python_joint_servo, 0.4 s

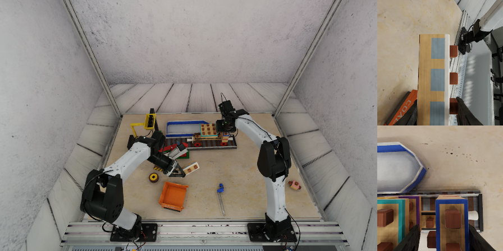R joints 21 125 111 -50 7 17, 503 -141 127, 45 3 -89, 4 -100 -2, 55. L joints -18 88 64 -65 55 35, 207 91 171, -24 -78 -57, -70 -27 66, 43. Camera -125 54 880, 66 1 -75, 0 -100 -1
right.servo_j([0.363, 2.174, 1.942, -0.880, 0.124, 0.292])
right.gripper.move(0.055)
left.servo_j([-0.308, 1.537, 1.118, -1.135, 0.961, 0.605])
left.gripper.move(0.043)

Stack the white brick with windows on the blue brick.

right.servo_j([0.363, 2.174, 1.952, -0.927, 0.125, 0.292])
right.gripper.move(0.056)
left.gripper.move(0.000)
